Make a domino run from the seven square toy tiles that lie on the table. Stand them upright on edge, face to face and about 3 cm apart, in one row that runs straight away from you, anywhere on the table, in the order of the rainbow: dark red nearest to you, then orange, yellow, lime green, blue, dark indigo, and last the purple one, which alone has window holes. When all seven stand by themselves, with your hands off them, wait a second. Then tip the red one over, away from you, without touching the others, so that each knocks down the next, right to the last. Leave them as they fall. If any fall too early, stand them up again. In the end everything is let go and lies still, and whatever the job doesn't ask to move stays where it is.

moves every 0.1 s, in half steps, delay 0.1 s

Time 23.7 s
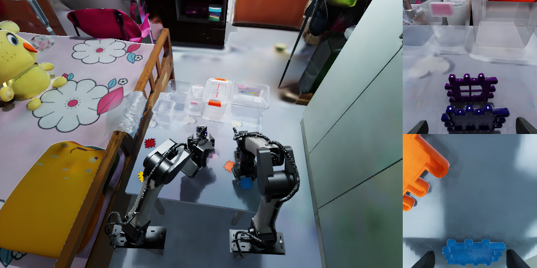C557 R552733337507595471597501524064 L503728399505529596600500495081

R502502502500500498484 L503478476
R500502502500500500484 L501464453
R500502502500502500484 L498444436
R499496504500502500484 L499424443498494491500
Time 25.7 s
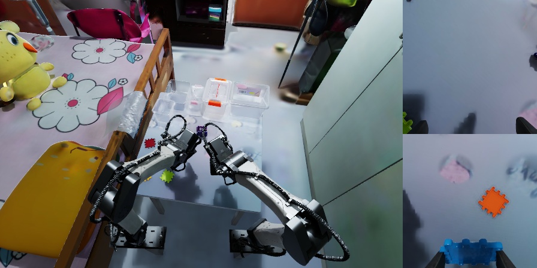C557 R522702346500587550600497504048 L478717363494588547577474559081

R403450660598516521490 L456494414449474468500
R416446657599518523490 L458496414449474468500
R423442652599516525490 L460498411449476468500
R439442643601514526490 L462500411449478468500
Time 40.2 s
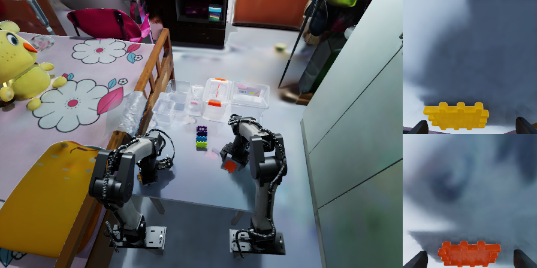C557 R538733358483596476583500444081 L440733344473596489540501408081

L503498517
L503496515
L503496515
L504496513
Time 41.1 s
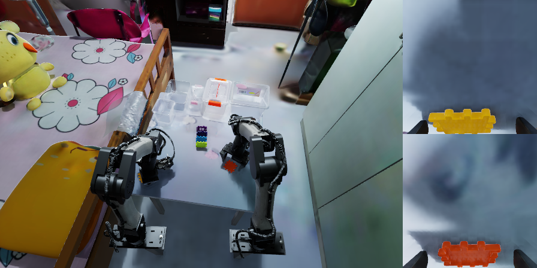C557 R538733358483596476583500444081 L440734345473596489539500408081

L504496501
L503498496
L503498494
L503498494
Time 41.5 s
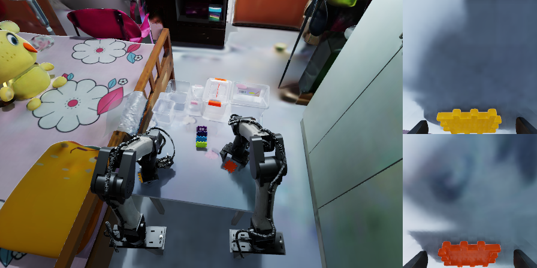C557 R538733358483596476583500444081 L440733346473596490538501408081

L503498494
L501498494
L501498494
L501498494
L501498494
L501500494498500500492
L501502494498500500492
L501502496498500500484
L501502496500500500484
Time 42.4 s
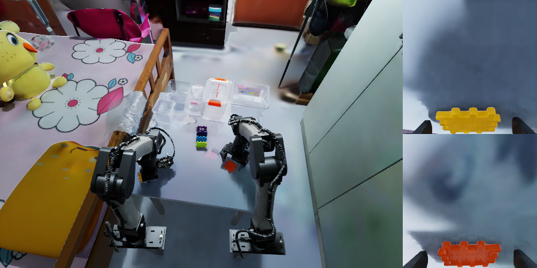C557 R538733358483596476583500444081 L440733346473596490538501408072

L501502496500500500484
L500504498500500500484
L500504498500500500484
L500504498500500500484
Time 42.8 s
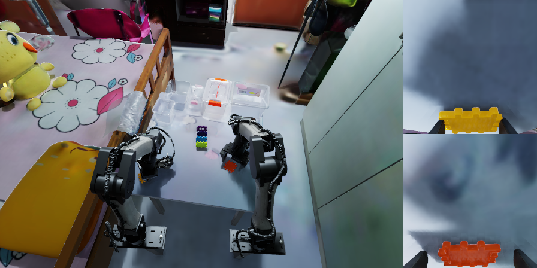C557 R538733358483596476583500444081 L440733346473596490538501408049

L502496500500500500484
L503490505500500500492
L504478511500500500492
L504464519500500500492
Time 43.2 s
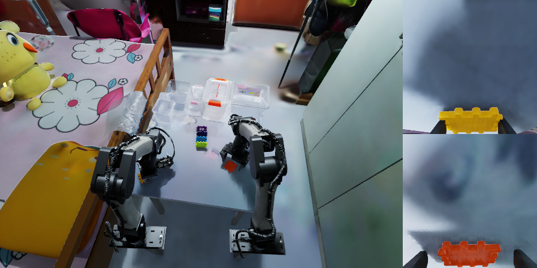C557 R538733358483596476583500444081 L440733346473596489538500408048

L517460520510490490490
L528460514516482481490
L552460516530468469490
L571450534546456462490
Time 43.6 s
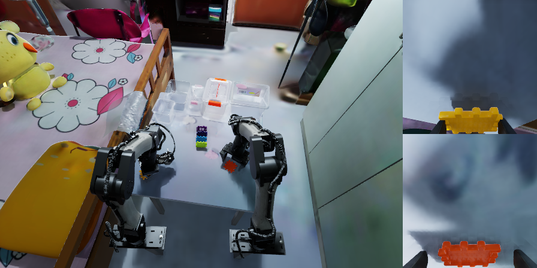C557 R538733358483596476583500444081 L442729349478597492541502409048

L581452544555452460490
L585460553559454459490
L587464558561456459490
L585462566563456459490
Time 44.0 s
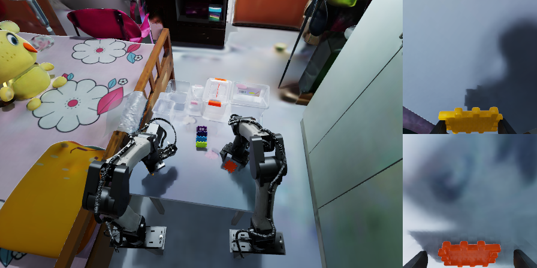C557 R538733358483596476583500444081 L452723352494599511559512420048

L584456571565454458490
L583450575568454456490
L583446575568454454490
L581440577570454455490
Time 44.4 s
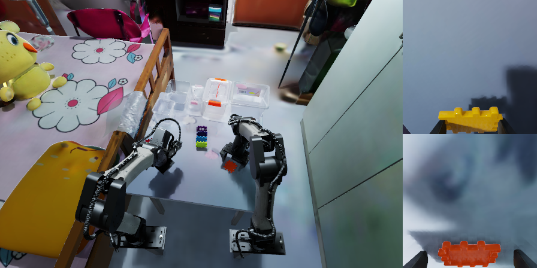C557 R538733358483596476583500444081 L463721356504594533574519435048

L576436578572454453490
L572428579576452454490
L570422579577452452490
L570414579579450448490
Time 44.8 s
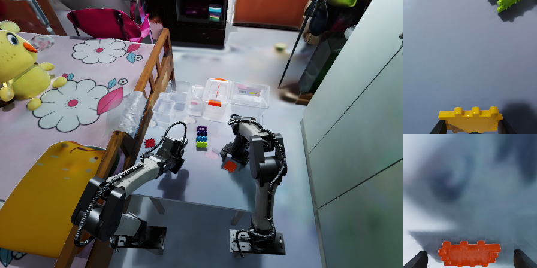C557 R538733358483596476583500444081 L475719361511583554586520452048

L567412576580450446490
L563416571578450444490
L559426564574450443490
L556428558572452443490
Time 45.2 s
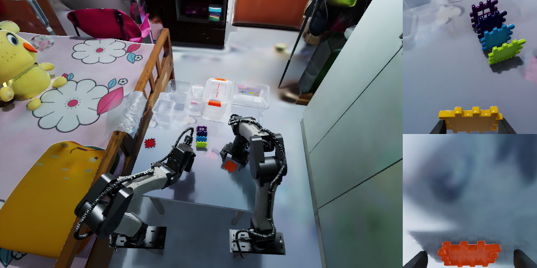C557 R538733358483596476583500444081 L486716366513563577595516471048

L553428553573452441490
L552428549573454439490
L545442541566458444490
L540450536559464448490
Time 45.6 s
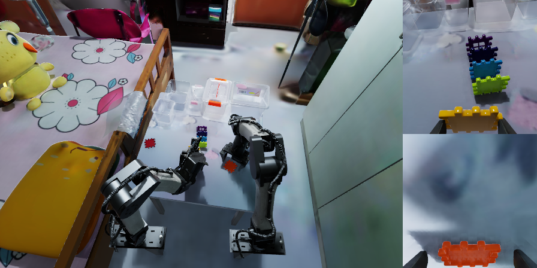C557 R538733358483596476583500444081 L495717371508542590599507488048

L532458533549472457490
L530462532542480461490
L524484525525490474490
L519506518511500488490
